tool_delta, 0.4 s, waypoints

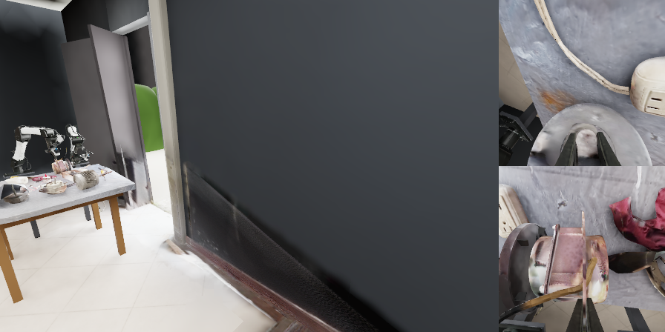R -1752 547 2086, 8 100 -2, -59 4 -80, 3. L -1678 626 2196, -39 92 -1, 76 32 -57, 20. Camera 709, 0 28 96, 100 0 0

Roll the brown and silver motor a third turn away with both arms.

R497497505505494494497 L500496507509499488489
